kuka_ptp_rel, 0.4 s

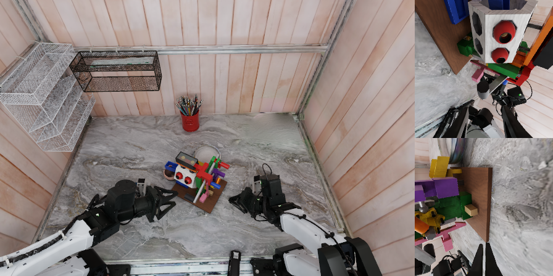R joints 12 61 18 0 -36 56, 230 -155 59, 41 70 -59, -29 -51 -81, 1. L joints -41 53 25 4 20 -95, 203 57 146, 41 -80 -43, 42 -26 87, 39. Camera -115 -55 858, 63 -1 -77, -3 -100 -1

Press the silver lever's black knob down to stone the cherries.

R: GRIP(1.8)
L: PTP_REL {A1 -1.42, A2 3.65, A3 -0.01, A4 1.83, A5 -1.04, A6 0.30}
L: GRIP(40.0)
